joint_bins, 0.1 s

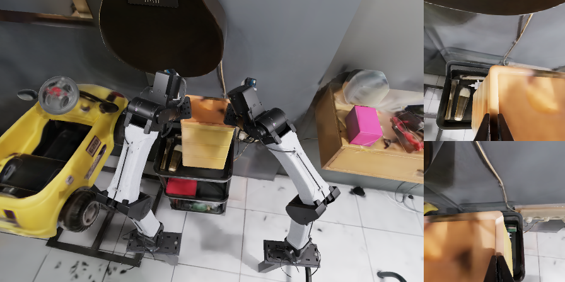R joints 44 105 136 -72 23 39, 361 -8 410, 77 21 -60, 5 -96 -28, 4. L joints -19 93 130 -81 -6 -22, 354 168 422, 72 -14 -68, 1 -98 21, 10. Camera -163 36 992, 56 4 -83, 8 -100 1

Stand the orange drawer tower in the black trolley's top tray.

128 128 128 128 128 128 0 128 128 128 128 127 128 0
